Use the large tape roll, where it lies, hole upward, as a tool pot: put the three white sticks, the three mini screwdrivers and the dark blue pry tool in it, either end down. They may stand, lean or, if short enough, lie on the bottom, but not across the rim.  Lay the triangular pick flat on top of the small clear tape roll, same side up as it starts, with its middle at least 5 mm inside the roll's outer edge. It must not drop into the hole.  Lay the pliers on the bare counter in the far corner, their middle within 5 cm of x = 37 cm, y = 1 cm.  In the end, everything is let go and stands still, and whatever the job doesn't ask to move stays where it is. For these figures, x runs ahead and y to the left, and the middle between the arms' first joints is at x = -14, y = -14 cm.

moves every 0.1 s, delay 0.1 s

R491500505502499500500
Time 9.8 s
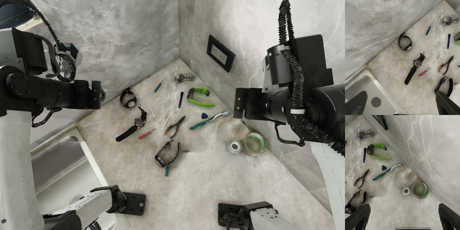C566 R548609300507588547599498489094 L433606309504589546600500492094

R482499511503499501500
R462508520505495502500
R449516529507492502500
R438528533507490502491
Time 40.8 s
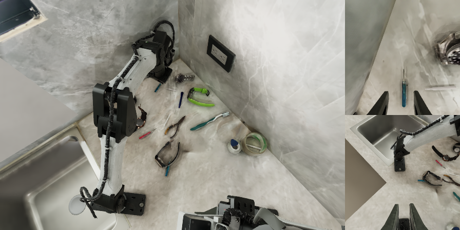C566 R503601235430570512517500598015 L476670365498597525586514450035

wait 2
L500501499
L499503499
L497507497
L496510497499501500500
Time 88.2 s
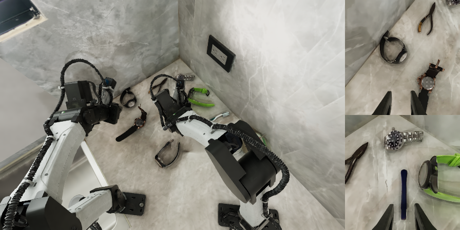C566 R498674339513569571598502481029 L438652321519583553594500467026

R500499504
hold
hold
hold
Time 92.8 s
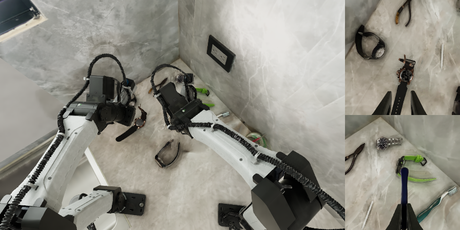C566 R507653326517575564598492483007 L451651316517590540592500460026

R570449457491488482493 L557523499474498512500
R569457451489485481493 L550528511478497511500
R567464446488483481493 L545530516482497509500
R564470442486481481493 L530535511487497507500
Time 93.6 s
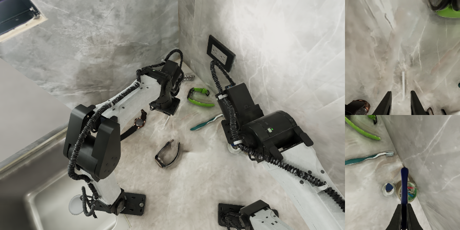C566 R548631294529585544590460518007 L485668323506600506589498455026

R541494450481468484493 L499509495498499502500
R532506472478466486493 L499508495
R526515490476465488493 L498508495
R521527504475469493493 L498508494498499502500
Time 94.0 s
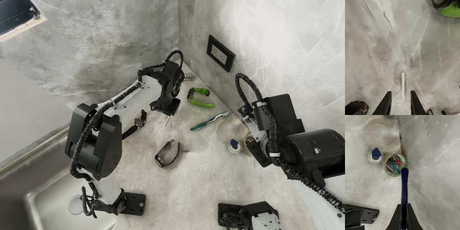C566 R560630280531590532578457545007 L485669323505600506589498455026

R517537509474472496493 L498508494498499502500
R511539509479479499493 L498508494498499502500
R507537510485485500493 L497508494498499502500
R504526510493491501493 L497506495
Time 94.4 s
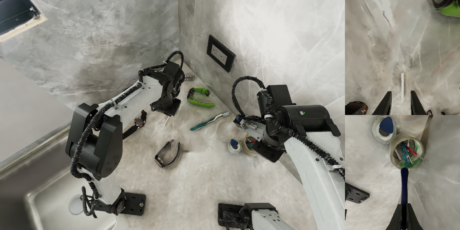C566 R566643279530595504563477574007 L485669323505600506589498455026

R503517511497495500493 L498503497
R503506510503497500493
R503501509506498500493
R503497509508498500493
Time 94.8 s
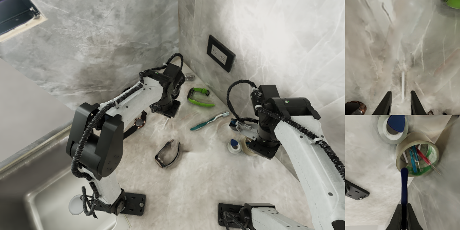C566 R566652279528596491558490581007 L485671322503600504590499456026

R503497508508498499493
R503496507507498499493
R503496507507499499493
R503495506507499499493
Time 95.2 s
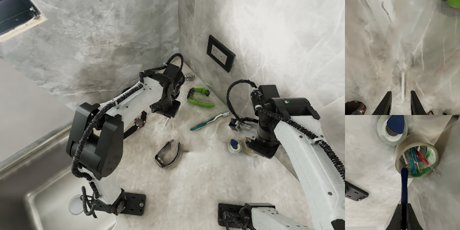C566 R566652280528596492558490581007 L485671322503600504590499456026

R503495505506499499493
R502496503504500500493
R501498502
hold
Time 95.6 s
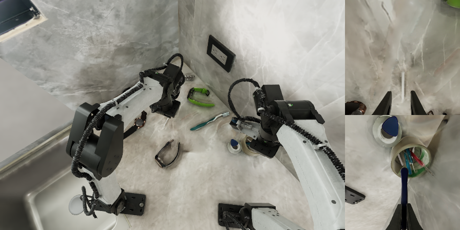C566 R567651281528596497557486581007 L485671322503600504590499456026

hold
hold
R500505503502500500493 L500506499498501501500
R501511507503500500493 L500513497497501502500
R501520507 L499517495496501502500
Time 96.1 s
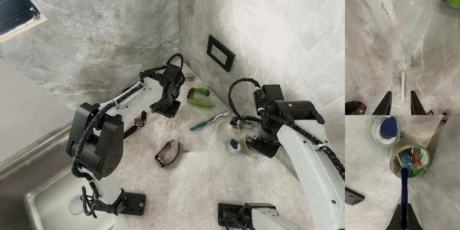C566 R567652282528596498557485581007 L485671322503600504590499456026

R500525507 L499520494495501503500
R499526506 L498517495495501502500
R499525505501500500493 L499514497496501502500
R499520504499500500493 L499512497497501502500
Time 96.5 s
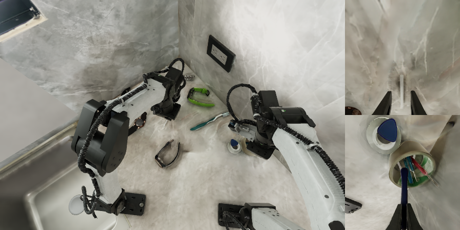C566 R567659282528596499557484580007 L484676320501600500590499456026

R498516502 L499510498497501501500
R498511501 L498510497497500501500
R499508500 L498509497497500501500
R499506500 L498507498
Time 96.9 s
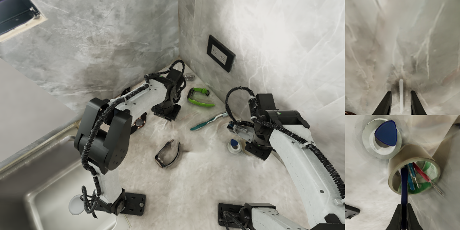C566 R567662282528596500557484580007 L484678320500600499590499456026

R499505500 L499506498
R499505499 L499505499
R499505499 L499505499
R499505499 L499505499
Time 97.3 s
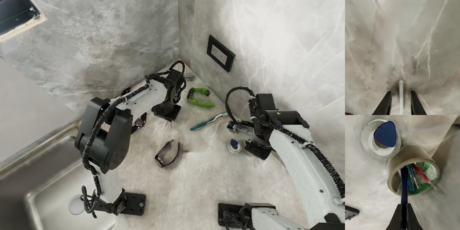C566 R567663282528596500557484580007 L484679320500600498590499456026

R499503499 L499504499
L499504499
L499504499
L499504499
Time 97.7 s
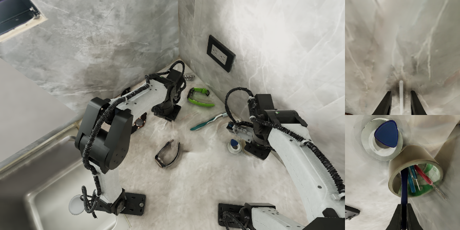C566 R567664282528596498557485581007 L484679320500600498590499456026

R500500500499500500514 L499504499499500501480
R500500500499500500514 L499504499499501501480
R500500500500500500511 L498504499499500501491
L498504499
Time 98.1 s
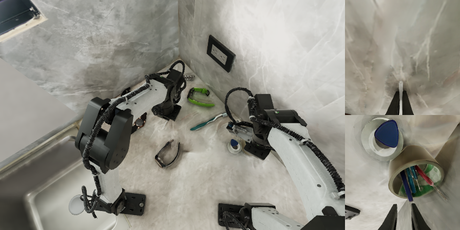C566 R567664282528596498557485581020 L484679320500600498590499456005

L498504499
L498504499
L498504499
L498504499
R500491494498500500500 L497495495497501502496
R500484488496501500500 L496486491495501502500
R497465485498503503500 L510466490498504498500
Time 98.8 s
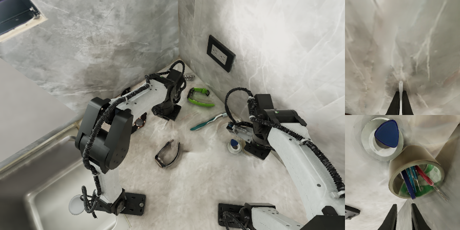C566 R567664282528596497557486581020 L484679320500600498590499456004

R493446485502505506500 L525447489502508494497
R487431489511511512500 L548438488509516485497
R481427488516515517500 L565433486515523477497
R476432485519519521500 L573432481517527472497
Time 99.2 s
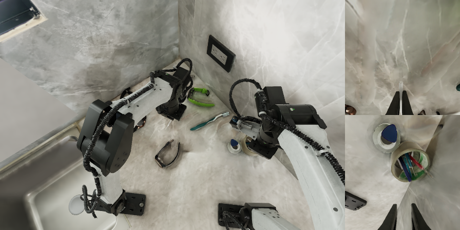C566 R565649282523597504562482577020 L492672317503600499585497448004

R473437485521520524500 L576437481518528469497
R470441486522521526500 L577445479517528469497
R469442489524522526500 L578449478516528469497
R469441492525522527500 L581448478517529469497
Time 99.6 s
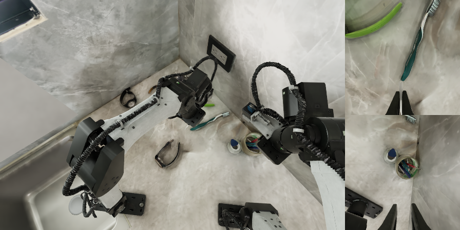C566 R558629280506596526579479558020 L513660309526596507567487427004

R469440494527522527500 L583444478518529467497
R471442496527521526500 L583441477519530465497
R472443498527520525500 L583438476520530464497
R478456501525518523500 L583439476520530463497
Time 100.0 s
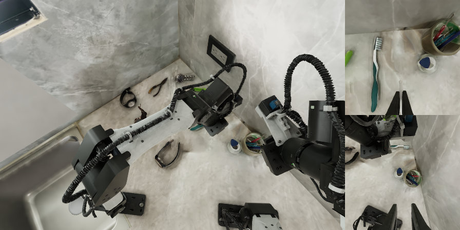C566 R550613277493587549593487535020 L535654301549587506541483410004

R483465504524516520500 L583441475520531463497
R489474505518512514500 L579449476520531464497
R493481506512508509500 L577458478520531465497
R498484510509507505500 L561477484516525470497
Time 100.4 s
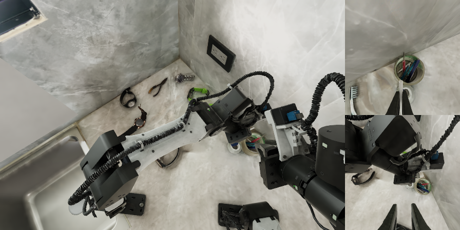C566 R543605273485575564597499524020 L556648293571570500511488401004

R501486512508505503500 L547490489513520475497
R502487512508504501500 L530494492509513482497
R502487512508503501500 L518499492506509488497
R502487512508502501500 L513492492505507490497
